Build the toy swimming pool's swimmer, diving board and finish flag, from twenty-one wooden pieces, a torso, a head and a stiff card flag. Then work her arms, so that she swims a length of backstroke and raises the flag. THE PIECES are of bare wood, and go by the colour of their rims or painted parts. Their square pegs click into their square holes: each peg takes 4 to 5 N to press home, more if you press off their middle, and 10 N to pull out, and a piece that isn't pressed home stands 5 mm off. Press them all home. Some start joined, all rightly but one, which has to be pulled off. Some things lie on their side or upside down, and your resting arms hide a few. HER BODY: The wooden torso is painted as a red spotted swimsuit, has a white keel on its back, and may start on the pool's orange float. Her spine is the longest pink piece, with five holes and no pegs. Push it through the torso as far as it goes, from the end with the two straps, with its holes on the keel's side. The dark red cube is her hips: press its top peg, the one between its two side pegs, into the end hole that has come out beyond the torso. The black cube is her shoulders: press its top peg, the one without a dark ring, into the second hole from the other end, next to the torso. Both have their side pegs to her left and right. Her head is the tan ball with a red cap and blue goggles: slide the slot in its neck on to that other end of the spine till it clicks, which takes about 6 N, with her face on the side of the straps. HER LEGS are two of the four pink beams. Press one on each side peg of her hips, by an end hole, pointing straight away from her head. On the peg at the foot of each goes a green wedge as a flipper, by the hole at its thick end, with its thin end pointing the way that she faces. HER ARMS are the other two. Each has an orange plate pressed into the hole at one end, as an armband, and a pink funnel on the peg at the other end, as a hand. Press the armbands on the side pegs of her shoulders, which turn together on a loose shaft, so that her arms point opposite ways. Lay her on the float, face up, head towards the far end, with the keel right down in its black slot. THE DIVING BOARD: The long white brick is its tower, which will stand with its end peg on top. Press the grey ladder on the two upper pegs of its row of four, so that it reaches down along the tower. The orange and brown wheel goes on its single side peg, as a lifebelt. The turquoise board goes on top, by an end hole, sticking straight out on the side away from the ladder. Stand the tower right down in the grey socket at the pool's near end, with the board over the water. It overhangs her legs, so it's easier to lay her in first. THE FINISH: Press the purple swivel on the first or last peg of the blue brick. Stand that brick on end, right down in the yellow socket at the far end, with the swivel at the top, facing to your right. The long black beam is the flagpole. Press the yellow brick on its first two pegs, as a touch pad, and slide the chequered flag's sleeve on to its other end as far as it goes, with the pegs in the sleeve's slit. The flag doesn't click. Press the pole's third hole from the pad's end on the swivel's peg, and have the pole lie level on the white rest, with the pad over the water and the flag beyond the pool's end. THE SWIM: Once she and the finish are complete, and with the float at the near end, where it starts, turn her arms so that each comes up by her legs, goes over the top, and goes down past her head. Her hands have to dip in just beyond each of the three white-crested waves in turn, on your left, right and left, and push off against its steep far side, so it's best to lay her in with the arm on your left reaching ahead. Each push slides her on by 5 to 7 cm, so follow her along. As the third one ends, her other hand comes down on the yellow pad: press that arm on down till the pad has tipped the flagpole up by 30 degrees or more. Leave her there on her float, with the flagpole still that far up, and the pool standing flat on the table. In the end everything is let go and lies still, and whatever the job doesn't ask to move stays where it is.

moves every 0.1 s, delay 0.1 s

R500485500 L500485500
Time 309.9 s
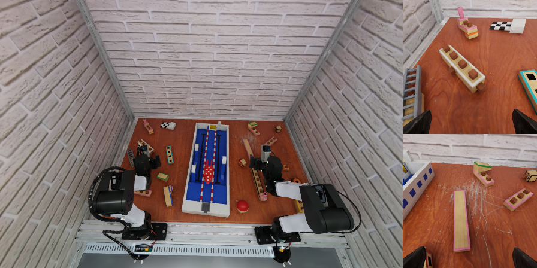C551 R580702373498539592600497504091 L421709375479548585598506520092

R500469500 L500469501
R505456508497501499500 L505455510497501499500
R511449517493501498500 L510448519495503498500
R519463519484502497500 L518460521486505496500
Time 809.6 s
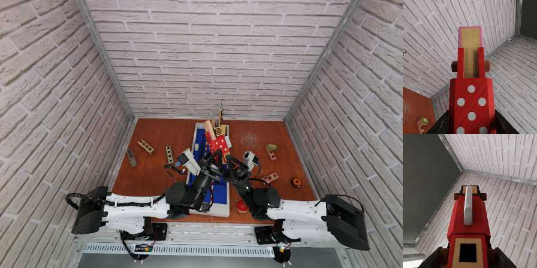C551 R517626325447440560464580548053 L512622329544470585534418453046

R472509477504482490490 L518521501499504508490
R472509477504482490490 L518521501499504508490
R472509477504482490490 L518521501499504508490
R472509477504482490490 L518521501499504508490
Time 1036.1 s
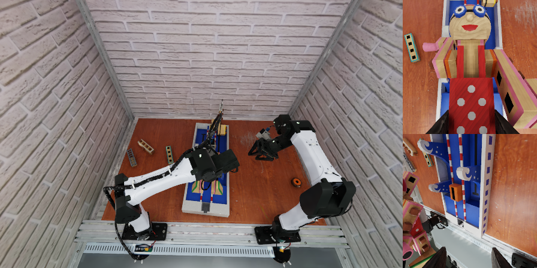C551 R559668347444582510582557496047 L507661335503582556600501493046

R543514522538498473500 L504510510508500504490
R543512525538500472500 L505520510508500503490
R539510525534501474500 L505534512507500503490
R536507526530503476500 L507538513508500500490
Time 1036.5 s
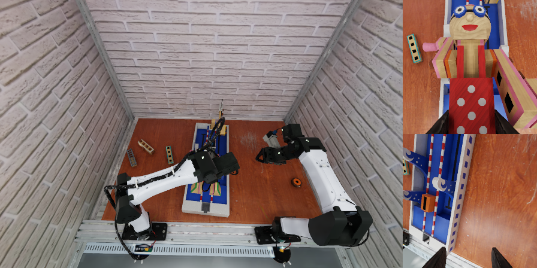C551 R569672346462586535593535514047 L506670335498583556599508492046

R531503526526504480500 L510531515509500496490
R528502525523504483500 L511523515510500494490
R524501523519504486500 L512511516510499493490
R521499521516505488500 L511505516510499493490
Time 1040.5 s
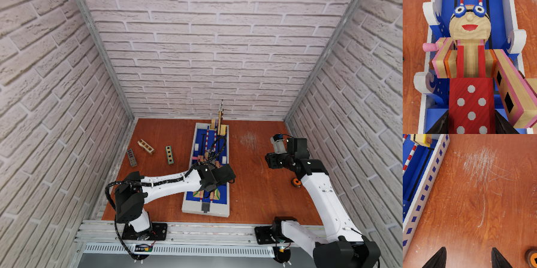C551 R582674352488577562599502517047 L508688339501580560599505491046

R500499503 L501495504504499499490
R500499503 L501495504504499499490
R500499503 L501497505505500497490
R500499504 L500498507505501495490
R500499503 L500498506505501495490
R500499503 L502493506504500495490
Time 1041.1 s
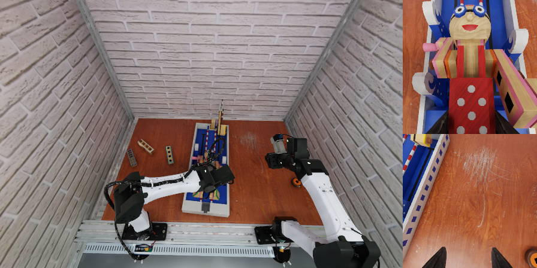C551 R582674352488577562599502517047 L507690339502579561600504491046

R500499503 L503493504503500496490
R500499503 L504493504503500497490
R500499503 L503494503502500497490
R500500503 L502494503502500498490
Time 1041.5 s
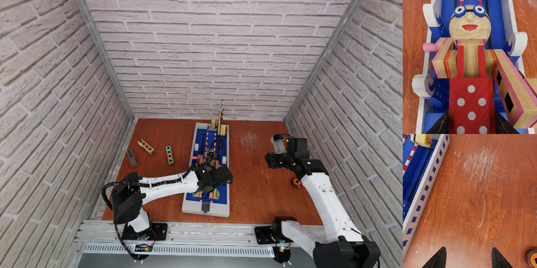C551 R582674352488577563599502516047 L508690340503579562600503491046

R500500502 L502494503502500498490
L502494503502500498490
L502494503502500498490
L502494503502500498490
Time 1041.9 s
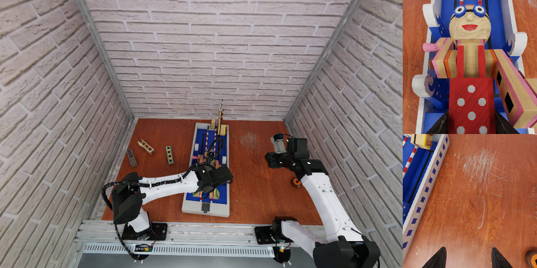C551 R582674353488576564599502516047 L508690340503579562600503491046

L502494503502500498490
L502494502502500498490
L502495502
L501496502
L501497501
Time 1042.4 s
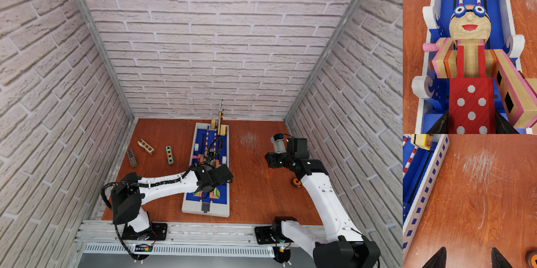C551 R582674353488576564599502516047 L508689340505578562600502491046

L501498501
L501498501
L500498501
L500498501
L500498501
L500498501
L500498501
L500498501
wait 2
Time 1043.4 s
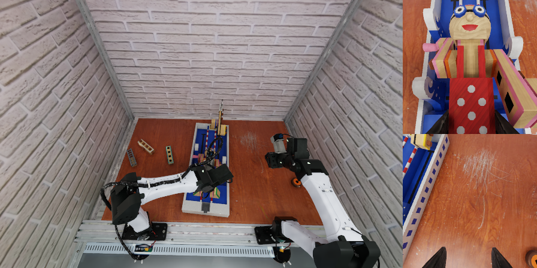C551 R582674353488576564599502516047 L508688340505578563600501491046

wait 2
L500504500
L500508500
L499511499498500501490
L498512498497500502490
L499512498497501502490
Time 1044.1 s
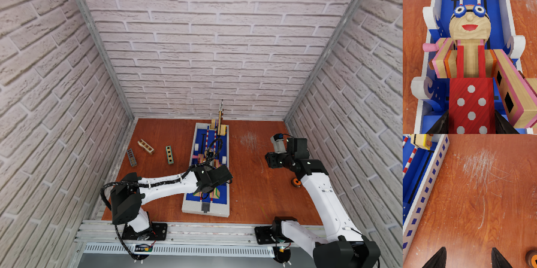C551 R582674353488576564599502516047 L508689340504577563600501491046

L499514496496501502490
L498514496496501502490
L498513496496501502490
L497512496496501502490
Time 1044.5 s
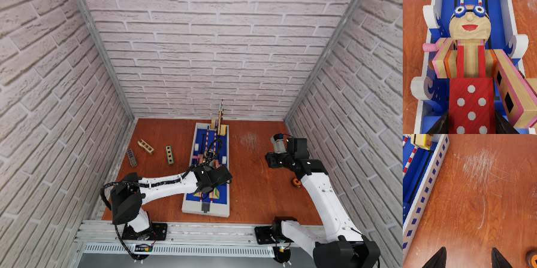C551 R582674353488576563599502516047 L508690341504577563600501491046

L495511496496501502490
L496510495496501502490
L497509494496501502490
L498509492496501503490
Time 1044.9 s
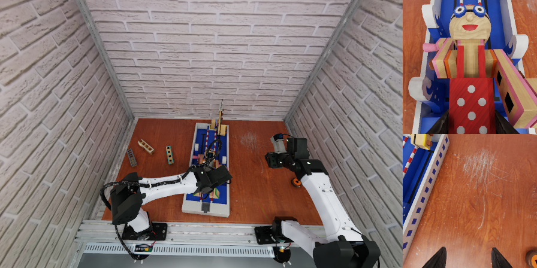C551 R582674353488576563599502516047 L508691341505577563600501491046

L500509490496501503490
L501511488495501503490
L501512487494501504490
L500513487494502504490
L499513487494502504490
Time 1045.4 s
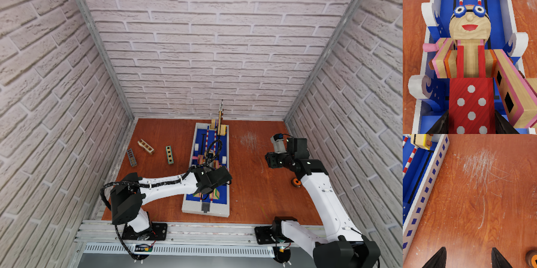C551 R582674353488576563599502516047 L508691340505578563600501491046

L498514488493502504490
L496515487493502504490
L495515487493502504490
L493516487492502504490
L494516488491502504490
L495516489489502505490
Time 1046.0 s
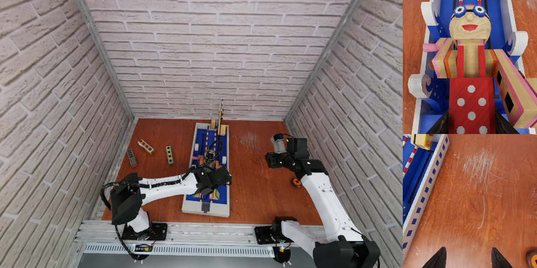C551 R582674353488576563599502516047 L508691340505577563600501491046

L497515490487502505490
L499515491485502505490
L499514492484502505490
L499515493485502505490
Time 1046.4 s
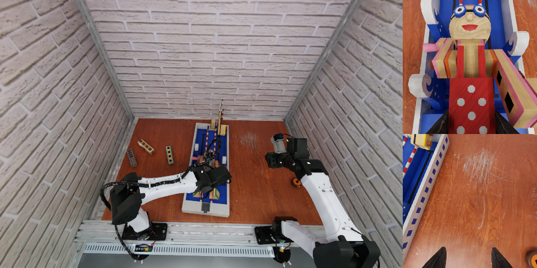C551 R582674353488576563599502516047 L507691340505580559600500491046

L499515494487502505490
L499516494490502505490
L499518493491502505490
L499520493492502505490
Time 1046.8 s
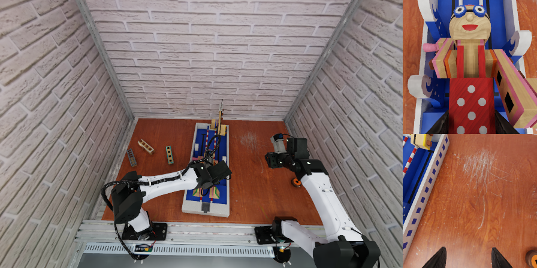C551 R582674353488576563599502516047 L507691341505582556600500491046

L499522492491502505490
L499524492491502505490
L498523492491502505490
L498523491492502505490
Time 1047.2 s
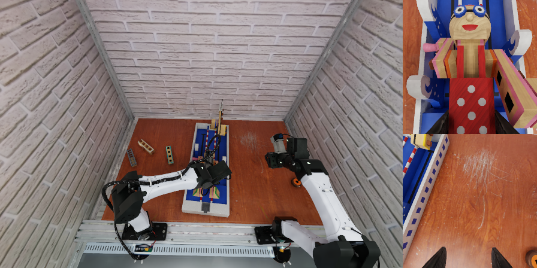C551 R582674353488576563599502516047 L508691341505583556600500491046

L498522491492502505490
L498522491492501505490
L498522491492501505490
L498522491492502505490
L498522491492502505490
L498521491492501505490
L498522491492501505490
L498522491492501505490
L498522491492501505490
L497522491492501505490
L498521491492501505490
L497520491492501505490
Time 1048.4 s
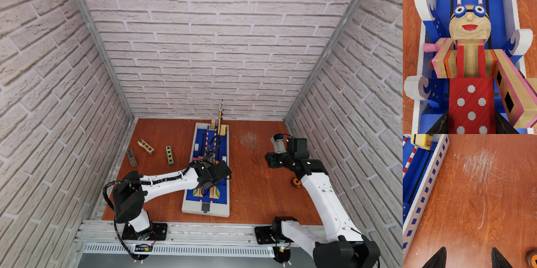C551 R582674353488576563599502516047 L508692341505583556600500491046

L496518490492502505490
L496516490492502505490
L496515490492502504490
L496515489492502504490
L496515489492502504490
L496515489493502505490
L496515489493502505490
L496515489493502505490
L495515490493502505490
L496515490493502505490
L495515490493501504490
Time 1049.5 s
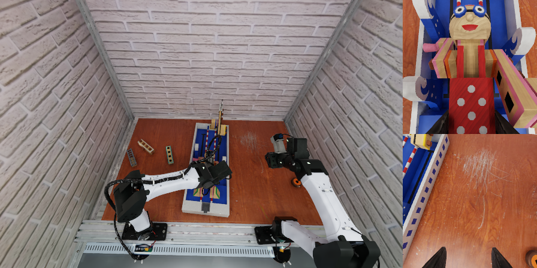C551 R582674353488576563599502516047 L508693341505583555600500491046

L495514490493502504490
L495513490493502504490
L496513489493502504490
L497515490493502504490
L498516491494502504490
L497518491494502504490
L497519491494502504490
L497519491494502504490
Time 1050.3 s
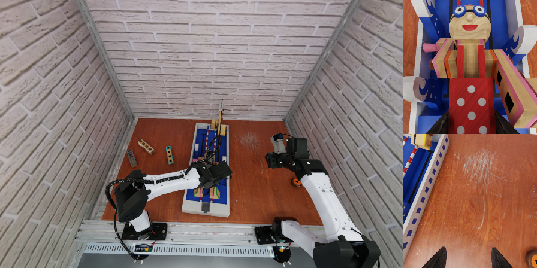C551 R582674353488576563599502516047 L508695341504583555600501491046

L497519491494502504490
L495523489492502505490
L493525487491502506490
L492528485490502507490
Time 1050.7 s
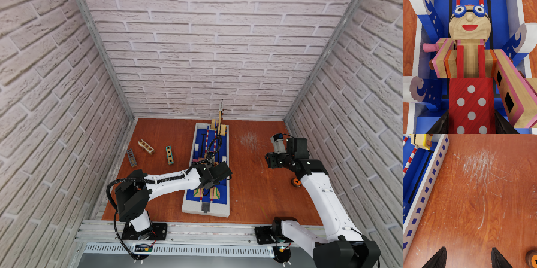C551 R582674353488576563599502516047 L508695341504583555600501491046

L492528485490503507490
L491530483489503507490
L490532481488503508490
L489534479486503509490
L487537477485503510490
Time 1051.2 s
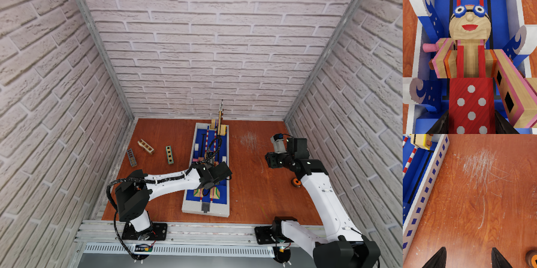C551 R582674353488576563599502516047 L508696342504583556600501492046

L486538476484503510490
L487538476484503510490
L487538477484503510490
L487537477484503510490
L487537477484503510490
L487537476484503510490
L487537476484503510490
L487537476484503510490
L487537477484503510490
L487537477484503510490
L487537476484503510490
L487536475484504510490
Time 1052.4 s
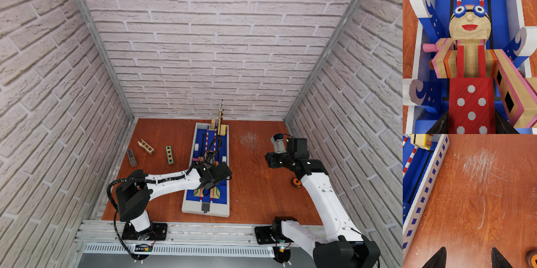C551 R582674353488576563599502516047 L508696342504582557600501492046

L487536475484504510490
L486536475483503510490
L486536473483503510490
L486535471483503510490
L485535469484503510490
L485535467484504510490
L485535468483504510490
L485535469482504510490
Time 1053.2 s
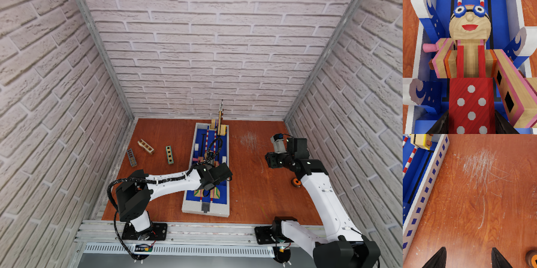C551 R582674353488576563599502516047 L508696342503581558600502492046

L485534469482504510490
L485534469482504510490
L485534469482504510490
L485534469482504510490
L485534469482504510490
L485534469482504510490
L488527476486503507490
L491520482489502505490
L494513488493501503490
L498505494496501501490
L499502495498501500490
L501499496499500499490
L500500493
L500500490
L500500489
L499500488
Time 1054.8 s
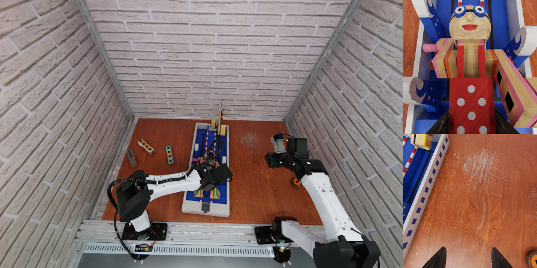C551 R582674353488576563599502516047 L508696341503581559600502493046

L499500490
L499500491
L500500492
L499500492
L500500492
L499500492
L499500492
L499500492
L500500492
L499500492
L499500492
L499500492
L500500492
L500500492
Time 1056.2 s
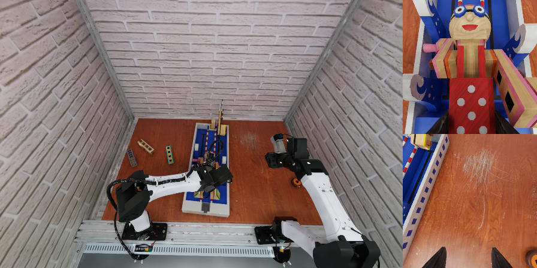C551 R582674353488576563599502516047 L508696341503581559600502493046

L500500493
L501496498500500499490
L502493503502499498490
L502493503
L502494503
L502494503502500498514
L502494503502500498511
L502494502502500498510
L503493502
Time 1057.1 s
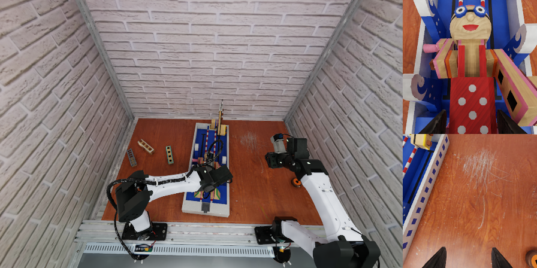C551 R582674353488576563599502516047 L508696341503581559600502493057

L503493503
L503493503
L502479491
L501465479
L501456475502500497500
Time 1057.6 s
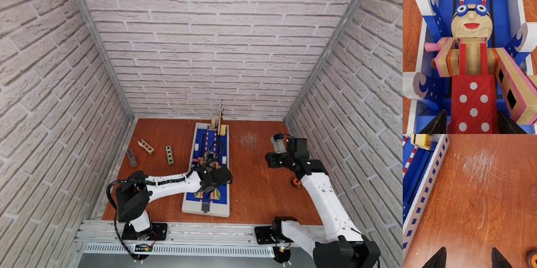C551 R582674353488576563599502516047 L508694337502581559600503492057

L500452479502498497500
L495462491502496499500
L492474497502496501500
L491478504502497501500
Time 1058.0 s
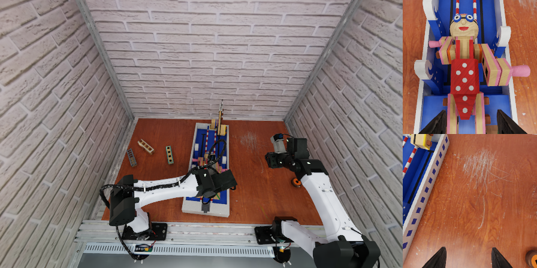C551 R582674353488576563599502516047 L509683332505580560600500492057

L493475508502497500500
L491465527505496497500
L486457543507494496500
L471465560510491496500
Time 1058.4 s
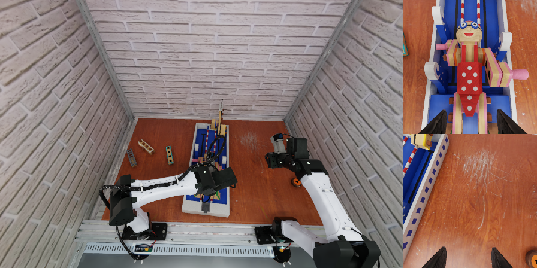C551 R582674353488576563599502516047 L507677336503579561600499497057

L463473566512492497500
L456491563514493499500
L453505559515493500500
L452518551515494501500
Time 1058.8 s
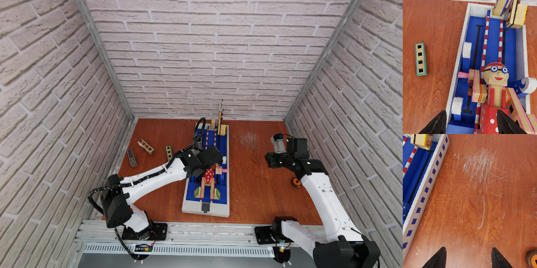C551 R582674353488576563599502516047 L491676355494574567600499510057

L453521547516494500500
L454524540517495499500
L455525537519495499500
L458528531519495499500
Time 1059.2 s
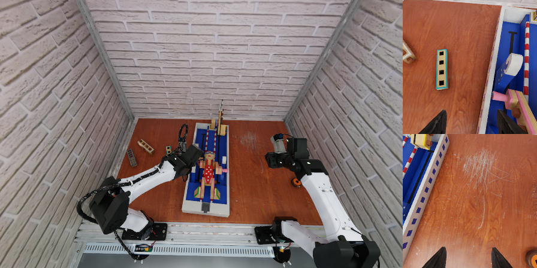C551 R582674353488576563599502516047 L471692364484569571598503519057

L461529528520495500500
L470523525519496499500
L477520524517497499500
L486513524515499499500
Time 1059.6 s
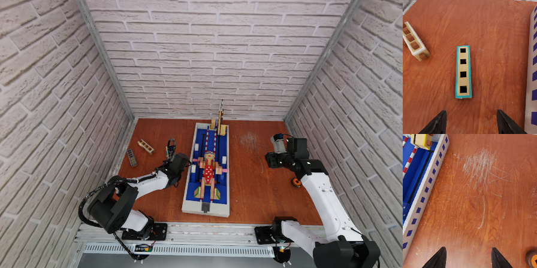C551 R582674353488576563599502516047 L457708366477562575597505526057

L491508522514499498500
L496503521512500498500
L498501520511500498500
L498499519509500498500
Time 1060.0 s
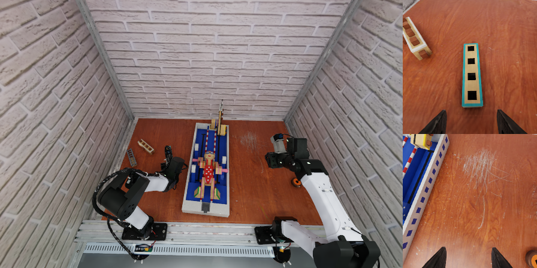C551 R582674353488576563599502516047 L453714369476557578596503527057

L498499517507500498500
L499498515506501498500
L500499514505501499500
L501500513504502499500
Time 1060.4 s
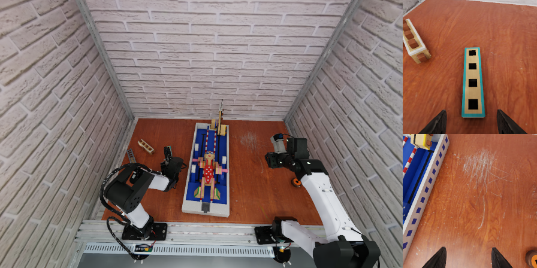C551 R582674353488576563599502516047 L452715371475554580596502529057

L501501512503502499500
L502499511503502499500
L503498510503502498500
L503497509503502498500
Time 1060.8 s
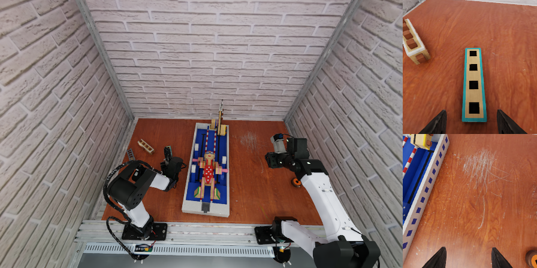C551 R582674353488576563599502516047 L452716372475554580596502529057

L503497509503502498500
L503497508502502499500
L503498508502502499500
L503498508502502499500
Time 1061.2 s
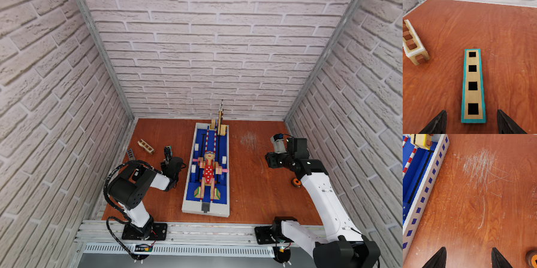C551 R582674353488576563599502516047 L452716372475554581596502529057

L503498508502502499500
L503498508502502499500
L503497508502502499500
L502497507502502499500
L502496507502501499500
L502496506
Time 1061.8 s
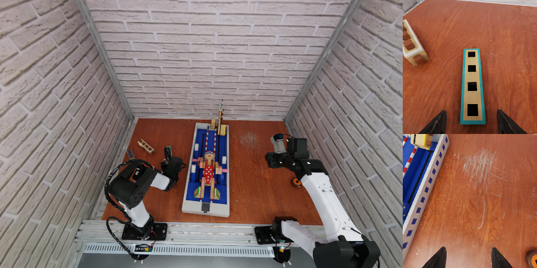C551 R582674353488576563599502516047 L452716373476553581596502528057

L502496505
L502496505
L502496506
L502496505
L502496505
L502496505
L502496505
L502496505
L502496505
L502497505
L501498503
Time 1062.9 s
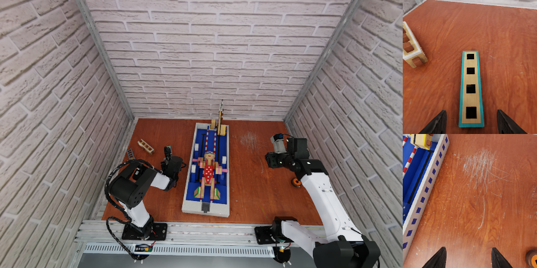C551 R582674353488576563599502516047 L452715374476553582596501528057

hold
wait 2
L498504505
L495507509
L496507508
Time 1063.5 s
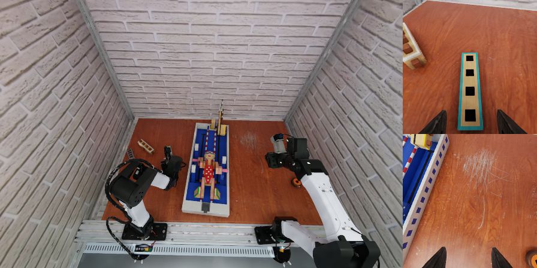C551 R582674353488576563599502516047 L452717375476553581596501528057

L498506507
L501504508
L500505508
L500505508
